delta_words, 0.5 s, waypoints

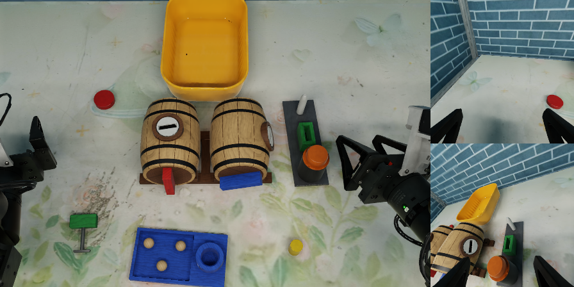R 216 590 308, -38 29 88, 87 42 24, 72. L -330 608 343, -21 17 96, 98 2 21, 92. Camera 730, 0 89 46, 100 0 0

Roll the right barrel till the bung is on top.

R left 128 down 42 near 46 tipnear 28 ccw 10 tipleft 28 close 21
